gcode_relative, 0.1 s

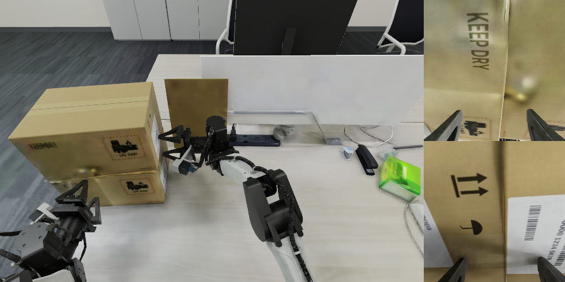R 509 176 162, -5 100 0, 3 0 100, 75. L 330 352 156, 100 3 -6, 6 4 100, 74. Camera 4 -4 693, 71 3 -71, 3 -100 -1

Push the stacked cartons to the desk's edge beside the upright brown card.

T1 G91 G1 X-2.4 Y-12.0 Z-5.0 A-0.3 B0.7 C0.1 S75.2
T2 G91 G1 X0.2 Y0.0 Z0.3 A0.2 B-0.1 C0.1 S75.0
